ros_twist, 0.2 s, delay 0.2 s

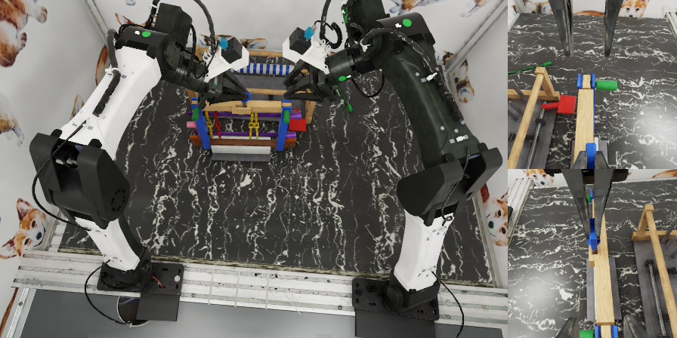R 384 -11 282, -6 81 -58, 100 5 -3, 32. L 375 88 264, 5 -86 -50, -100 -7 2, 7. Camera -33 35 801, 40 3 -92, 8 -100 1

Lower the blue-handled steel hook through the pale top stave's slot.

right_twist: {linear: {x: 0.000, y: 0.000, z: 0.000}, angular: {x: 0.00, y: 0.00, z: 0.00}}
right_gripper: {position: 0.033}
left_twist: {linear: {x: -0.001, y: -0.003, z: -0.015}, angular: {x: -0.01, y: 0.01, z: -0.02}}
left_gripper: {position: 0.000}
